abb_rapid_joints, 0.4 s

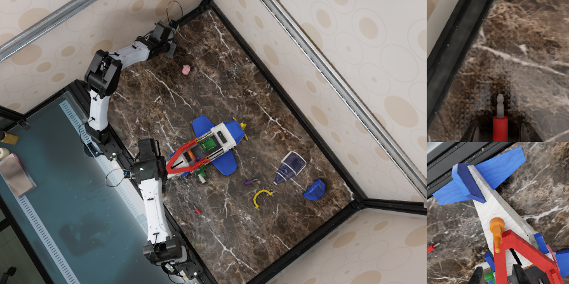R joints 68 106 102 -84 0 -83, 134 13 189, -1 1 -100, 51 86 1, 25. L joints 19 126 84 -16 -3 -4, 493 488 19, 47 21 -86, 41 -91 -1, 36. Camera 262 -157 1346, 9 12 -99, 81 -59 0
T_ROB_R: MoveAbsJ [67.7,106.1,102.2,-84.5,-0.2,-83.3], vmax, fine, tool0;
T_ROB_R: g_MoveTo 25.3;
T_ROB_L: MoveAbsJ [19.3,126.4,83.7,-15.6,-2.6,-4.0], vmax, fine, tool0;
T_ROB_L: g_MoveTo 36.4;

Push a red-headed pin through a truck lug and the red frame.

T_ROB_R: g_MoveTo 25.9;
T_ROB_L: MoveAbsJ [19.3,126.7,83.1,-14.9,-2.6,-4.2], vmax, fine, tool0;
T_ROB_L: g_MoveTo 36.6;
